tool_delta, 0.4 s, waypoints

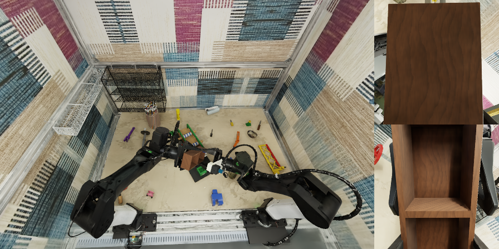R 62 674 345, -95 -2 30, 22 -73 65, 64. L 36 641 325, 97 20 -12, 23 -73 64, 75. Camera 889, 0 78 63, 100 0 0

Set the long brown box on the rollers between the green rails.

R504503499499501499460 L498490476503498498499
